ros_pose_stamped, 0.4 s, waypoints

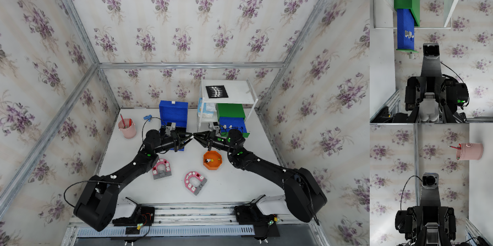R 300 -3 271, 37 93 -2, -2 -1 -100, 13. L 293 27 273, 35 -94 -1, 1 0 100, 24. Camera -119 65 882, 63 -2 -77, -1 -100 1
right_pose: {position: {x: 0.2997, y: -0.0031, z: 0.2714}, orientation: {x: -0.699, y: 0.142, z: -0.127, w: 0.689}}
right_gripper: {position: 0.0127}
left_pose: {position: {x: 0.2929, y: 0.0273, z: 0.2735}, orientation: {x: 0.698, y: 0.130, z: 0.121, w: 0.694}}
left_gripper: {position: 0.0241}

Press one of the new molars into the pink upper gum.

right_gripper: {position: 0.0073}
left_pose: {position: {x: 0.2929, y: 0.0272, z: 0.2716}, orientation: {x: 0.700, y: 0.132, z: 0.118, w: 0.692}}
left_gripper: {position: 0.0099}
